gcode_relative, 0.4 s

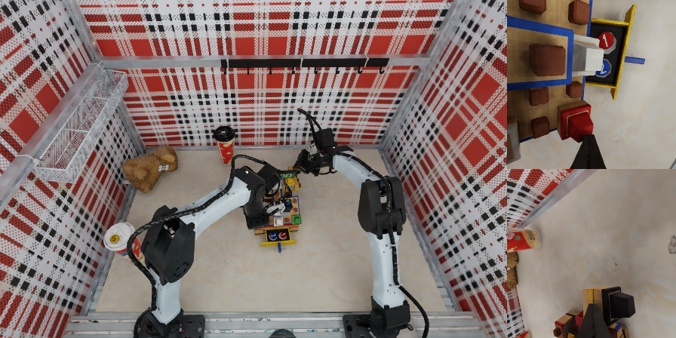R 555 -114 99, 41 53 -74, -16 -76 -63, 0. L 285 42 130, 4 -13 -99, -98 -17 -2, 0. Camera -122 57 899, 64 0 -77, -1 -100 -1

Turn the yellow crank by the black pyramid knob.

T1 G91 G1 X-1.2 Y0.2 Z-9.6 A-0.2 B1.6 C0.0 S0.0
